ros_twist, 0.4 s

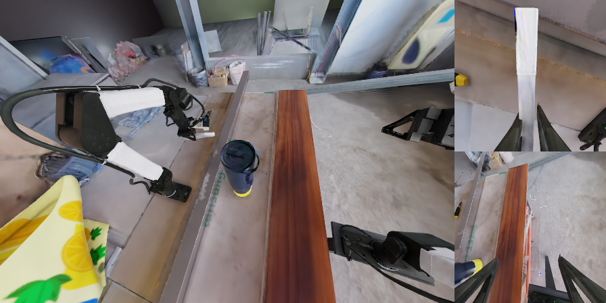R 233 -318 269, 62 22 -75, 7 -97 -22, 91. L 259 355 81, 5 -12 -99, -94 -35 -1, 17. Camera -82 3 551, 51 27 -82, 29 -95 -13

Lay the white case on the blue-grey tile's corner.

right_twist: {linear: {x: 0.000, y: 0.000, z: 0.000}, angular: {x: 0.00, y: 0.00, z: 0.00}}
right_gripper: {position: 0.092}
left_twist: {linear: {x: 0.089, y: 0.107, z: -0.004}, angular: {x: 0.01, y: 0.03, z: 0.70}}
left_gripper: {position: 0.000}
